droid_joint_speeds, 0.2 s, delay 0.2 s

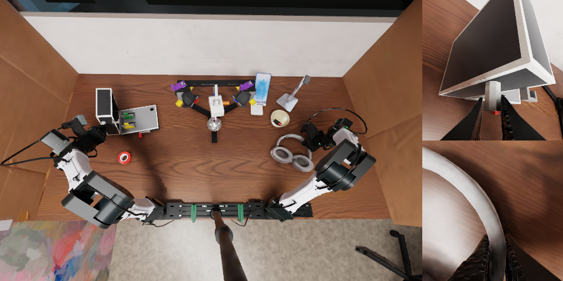R joints -40 120 80 -44 -16 -73, 333 -474 14, 24 15 -96, 55 -84 0, 12. L joints 51 95 65 -24 49 9, 339 482 175, 82 -16 -55, 18 -84 51, 16. Camera 26 39 902, 33 -2 -94, 0 -100 2

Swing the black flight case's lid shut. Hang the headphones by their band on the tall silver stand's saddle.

[0.00, 0.00, 0.00, 0.00, 0.00, 0.00, 1.00, -0.65, -0.41, -0.49, 0.44, -0.99, 0.14, 0.88]
